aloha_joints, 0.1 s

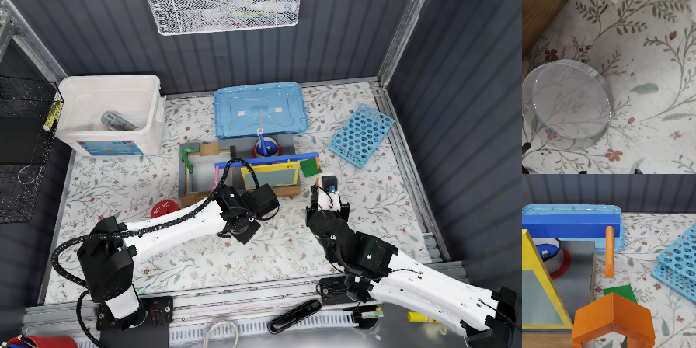R joints 54 32 23 -21 51 22, 227 -216 193, 94 -2 -33, -1 -100 3, 25. L joints -64 105 81 -62 -12 -18, 189 4 89, 22 3 -98, -69 -70 -18, 24. Camera -91 -49 923, 46 -3 -89, -10 -99 -2
[-1.109, 1.839, 1.409, -1.074, -0.206, -0.308, 0.26, 0.941, 0.562, 0.410, -0.362, 0.885, 0.386, 0.27]

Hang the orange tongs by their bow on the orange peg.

[-1.109, 1.839, 1.409, -1.074, -0.206, -0.308, 0.26, 0.940, 0.554, 0.405, -0.334, 0.891, 0.391, 0.22]
